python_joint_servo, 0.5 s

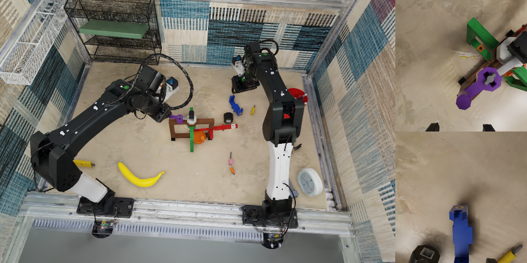R joints 11 131 125 -66 -8 -12, 504 -184 123, 26 20 -94, 42 -91 -8, 44. L joints -32 85 80 -55 3 7, 306 105 213, 38 -31 -87, -63 -77 0, 33. Camera -184 -28 946, 49 1 -87, 6 -100 2
right.servo_j([0.185, 2.279, 2.176, -1.146, -0.143, -0.215])
right.gripper.move(0.044)
left.servo_j([-0.564, 1.477, 1.392, -0.966, 0.055, 0.115])
left.gripper.move(0.033)

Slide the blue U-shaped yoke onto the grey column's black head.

right.servo_j([0.224, 2.365, 2.230, -1.166, -0.063, -0.238])
left.gripper.move(0.034)
